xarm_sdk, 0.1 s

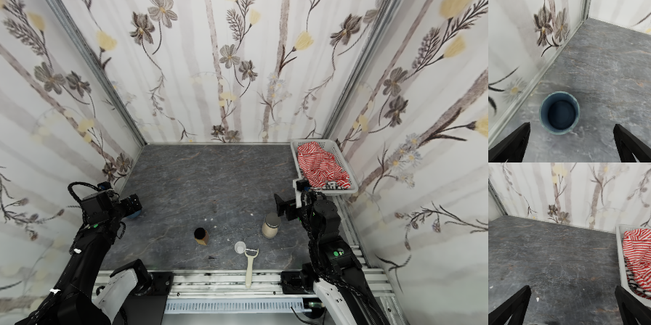R 257 -232 236, 90 29 -31, 31 -95 0, 95. L 269 436 137, 70 33 -63, 45 -89 2, 95. Camera -58 -59 804, 63 -1 -77, -1 -100 1
right.set_servo_cartesian([257.2, -231.6, 236.1, -179.6, -71.9, 17.4])
right.set_gripper_position(846)
left.set_servo_cartesian([268.8, 436.2, 136.9, 178.0, -50.7, 28.0])
left.set_gripper_position(850)

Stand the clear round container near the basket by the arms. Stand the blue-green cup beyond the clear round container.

right.set_servo_cartesian([190.8, -216.1, 201.6, -181.0, -51.8, 26.8])
left.set_servo_cartesian([230.1, 438.0, 121.0, 180.0, -40.7, 29.9])
